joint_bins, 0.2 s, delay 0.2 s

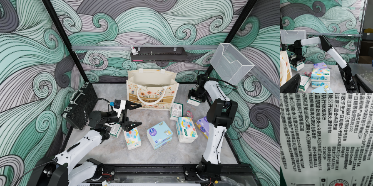R joints -9 136 124 -71 2 15, 484 -390 75, 13 -5 -99, -42 -91 -1, 81. L joints -20 68 32 64 66 -28, 203 61 337, 0 -98 21, -100 0 2, 93. Camera -58 59 802, 65 0 -76, 0 -100 0

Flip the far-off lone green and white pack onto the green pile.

127 90 77 151 119 123 108 128 128 128 128 128 128 255
